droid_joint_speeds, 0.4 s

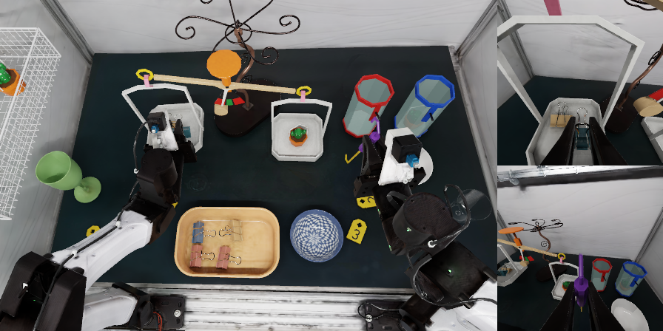R joints 40 45 39 1 32 3, 287 -178 320, 99 15 -9, 15 -99 0, 14. L joints -21 80 31 37 -24 -7, 402 226 187, 98 6 -19, 7 -100 4, 17. Camera 9 0 876, 39 7 -92, 2 -100 -7

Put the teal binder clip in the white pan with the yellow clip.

[0.00, 0.00, 0.00, 0.00, 0.00, 0.00, 1.00, 0.07, 0.34, 0.09, 0.26, 0.07, 0.00, 0.89]
